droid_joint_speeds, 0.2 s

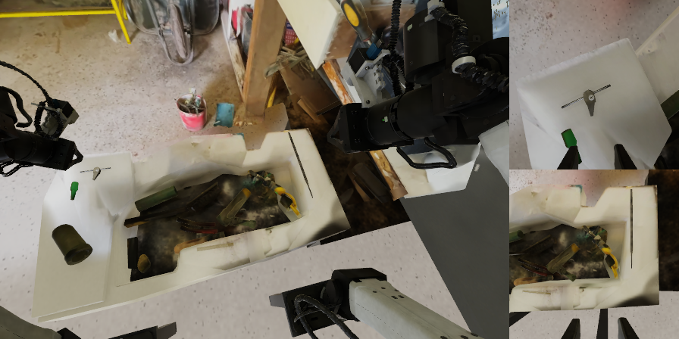R joints -9 67 75 -72 -9 -6, 257 -245 250, 46 8 -89, 1 -100 -9, 27. L joints 14 118 78 -31 14 35, 443 302 25, 37 -15 -92, -40 -92 -1, 26. Camera 53 -6 572, 45 -20 -87, -23 -97 11

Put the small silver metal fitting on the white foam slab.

[0.00, 0.00, 0.00, 0.00, 0.00, 0.00, 0.71, 0.01, 0.00, 0.01, -0.01, 0.00, 0.01, 0.72]
